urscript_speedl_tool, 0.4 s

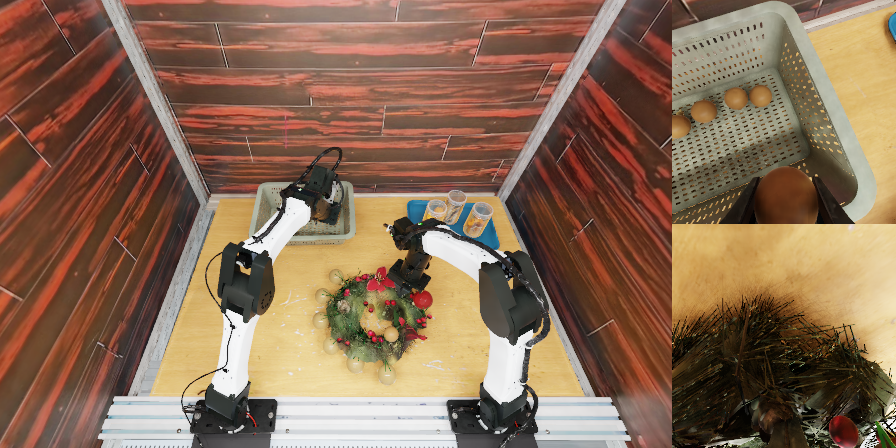R 180 825 421, -16 97 -18, 79 2 -61, 0. L -28 737 653, 21 81 54, 94 -1 -35, 38. Camera 892, -1 77 64, 100 1 0

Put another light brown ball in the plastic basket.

speedl(in_tool([0.000, 0.000, 0.000, 0.00, 0.00, 0.00]), a=5) # right
rq_move(253) # right
speedl(in_tool([-0.003, -0.019, 0.114, 0.10, 0.02, -0.20]), a=5) # left
rq_move(167) # left
